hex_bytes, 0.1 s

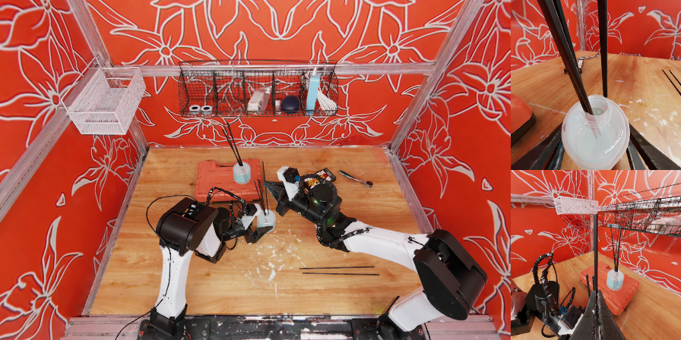R 36 628 475, -78 4 63, 63 0 78, 2. L 32 837 475, 89 18 41, 42 0 -91, 68. Camera 877, 0 76 65, 100 0 0

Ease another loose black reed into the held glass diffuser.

7E1804801800800800FFF8008008008008008005C3
